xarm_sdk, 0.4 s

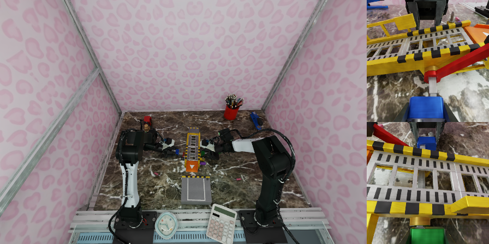R 344 -58 28, 8 77 -63, 99 -11 -1, 38. L 360 115 29, -10 -94 -33, -99 10 1, 37. Camera -122 59 876, 65 1 -76, -1 -100 -2
right.set_servo_cartesian([343.8, -57.9, 28.2, -179.2, -51.1, 83.3])
right.set_gripper_position(351)
left.set_servo_cartesian([359.7, 114.6, 28.7, 178.2, -70.7, -94.2])
left.set_gripper_position(349)

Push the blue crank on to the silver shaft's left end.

right.set_servo_cartesian([343.8, -57.9, 28.3, -179.3, -51.2, 83.3])
right.set_gripper_position(237)
left.set_servo_cartesian([360.0, 108.2, 29.0, 179.9, -70.4, -96.0])
left.set_gripper_position(230)
